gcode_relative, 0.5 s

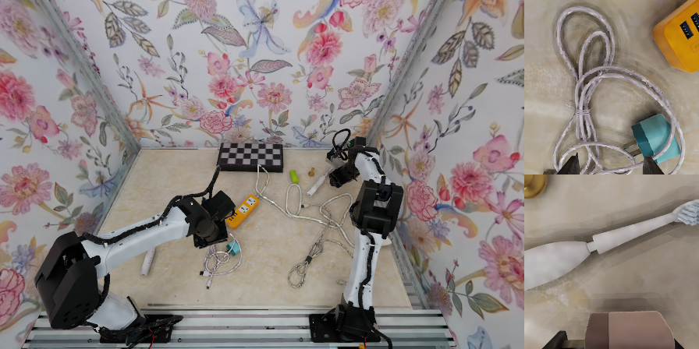R 531 -396 33, 28 10 -96, 50 -86 5, 59. L 246 95 81, 18 -3 -98, 26 -96 8, 42. Camera -57 -57 796, 63 -1 -77, 0 -100 1

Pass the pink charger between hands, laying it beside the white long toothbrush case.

T1 G91 G1 X-2.2 Y0.0 Z-11.0 A0.2 B0.4 C-0.1 S77.8
T2 G91 G1 X-1.5 Y-1.3 Z-2.7 A-0.1 B0.1 C-0.8 S41.6
